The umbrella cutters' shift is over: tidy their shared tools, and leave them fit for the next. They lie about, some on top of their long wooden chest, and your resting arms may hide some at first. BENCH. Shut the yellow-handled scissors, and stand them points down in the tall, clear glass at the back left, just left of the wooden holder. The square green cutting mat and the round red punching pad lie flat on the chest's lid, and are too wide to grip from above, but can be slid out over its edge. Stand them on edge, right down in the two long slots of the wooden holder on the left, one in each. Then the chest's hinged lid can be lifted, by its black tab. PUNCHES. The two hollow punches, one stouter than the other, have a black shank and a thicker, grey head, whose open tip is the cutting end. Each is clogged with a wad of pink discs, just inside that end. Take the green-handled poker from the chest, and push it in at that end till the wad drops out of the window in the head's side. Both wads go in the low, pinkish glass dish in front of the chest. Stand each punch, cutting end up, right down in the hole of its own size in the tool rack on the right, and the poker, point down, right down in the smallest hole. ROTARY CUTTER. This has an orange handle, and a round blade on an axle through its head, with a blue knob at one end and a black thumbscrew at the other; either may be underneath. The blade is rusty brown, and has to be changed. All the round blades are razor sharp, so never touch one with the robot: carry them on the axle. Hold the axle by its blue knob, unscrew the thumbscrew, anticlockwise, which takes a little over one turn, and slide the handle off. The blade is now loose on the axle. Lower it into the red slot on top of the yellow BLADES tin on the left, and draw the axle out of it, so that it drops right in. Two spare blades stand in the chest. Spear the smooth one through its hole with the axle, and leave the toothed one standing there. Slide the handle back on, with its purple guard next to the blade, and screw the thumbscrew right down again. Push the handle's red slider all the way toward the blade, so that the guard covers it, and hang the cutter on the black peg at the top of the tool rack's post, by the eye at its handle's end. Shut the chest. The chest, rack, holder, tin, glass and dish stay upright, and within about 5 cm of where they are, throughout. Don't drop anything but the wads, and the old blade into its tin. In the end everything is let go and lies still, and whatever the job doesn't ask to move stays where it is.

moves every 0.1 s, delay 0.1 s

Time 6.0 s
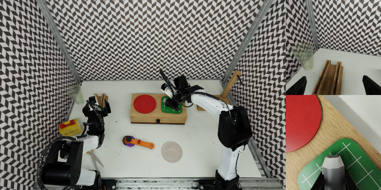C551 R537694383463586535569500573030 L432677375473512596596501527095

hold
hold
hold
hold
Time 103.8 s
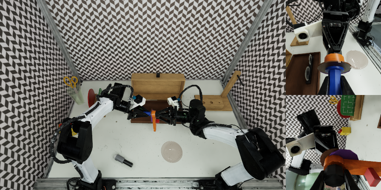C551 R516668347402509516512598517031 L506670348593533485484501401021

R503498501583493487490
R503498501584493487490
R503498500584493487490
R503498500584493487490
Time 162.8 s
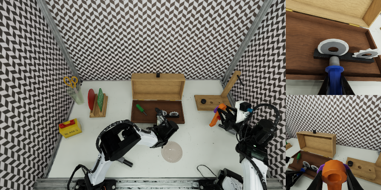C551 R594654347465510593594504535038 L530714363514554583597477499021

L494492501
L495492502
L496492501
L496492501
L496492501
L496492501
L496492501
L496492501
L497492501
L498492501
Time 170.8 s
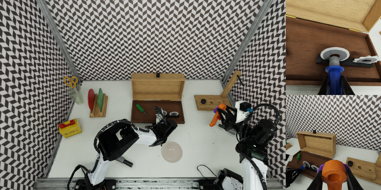C551 R594654347465510593594504535038 L529711365513552584597476499021

L503504510
L502506510
L502507510
L502506510
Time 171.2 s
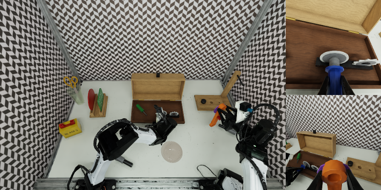C551 R594654347465510593594504535038 L529710366513552585597476499021

L502506509
L502506509
L502506509
L502506509
L502506509
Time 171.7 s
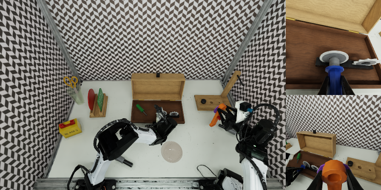C551 R594654347465510593594504535038 L529710366514552584597477498021

L501505509
L501505509
L501505509
L500505509
L500504509
L500504509
L500504509
L500504509
L500504509
L500504509
L499504506500498498490
L499504502500497498490
L499503497500497498490
L498503491500497498490
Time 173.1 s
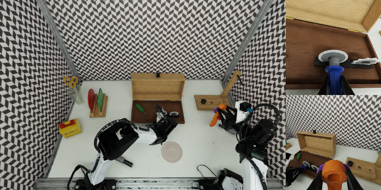C551 R594654347465510593594504535038 L530710366514553584597477498021

L499503487
L499502484500499500490
L497502483
L496502483
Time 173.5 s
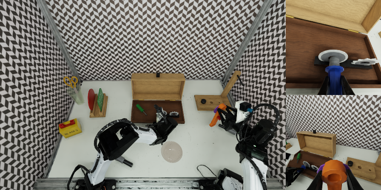C551 R594654347465510593594504535038 L530711365514553584597475499021

L496501485
L497498488501499501490
L496497493
L495498496
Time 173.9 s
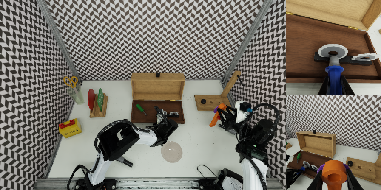C551 R594654347465510593594504535038 L530712364515553583597475499021

L495498497
L495498498
L496498498
L496498497
L496498497
L497499496
L497499496
L497499496
L497499496
L497499496
L498498497
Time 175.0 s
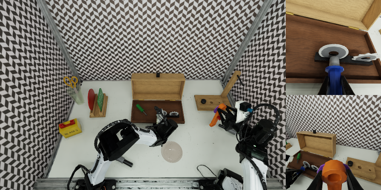C551 R594654347465510593594504535038 L530712364514553583597476499021

L499496499
L499496500
L500498500
hold
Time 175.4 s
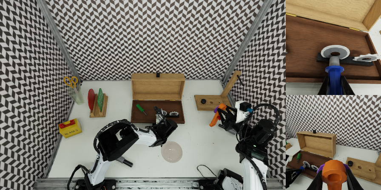C551 R594654347465510593594504535038 L529711364513552584597476500021

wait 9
L501502500
L501502501
L502503501
L502503502
L503503503
L503503503
L504503503
L504503503
L504503503
L504503503
L504503503
L503504503
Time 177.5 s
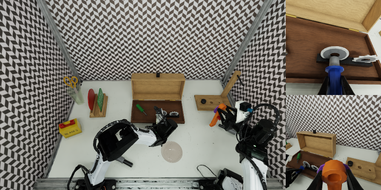C551 R594654347465510593594504535038 L529710364513552584597476500021

L501505502
L499505501
L500502500
hold
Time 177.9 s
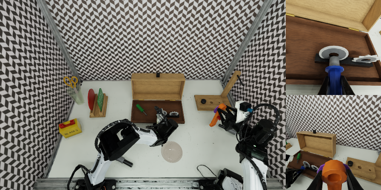C551 R594654347465510593594504535038 L530711365513552584597476500021

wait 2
L500500501
hold
L501501501
L501501502
L501501502
L501501503
L501501504
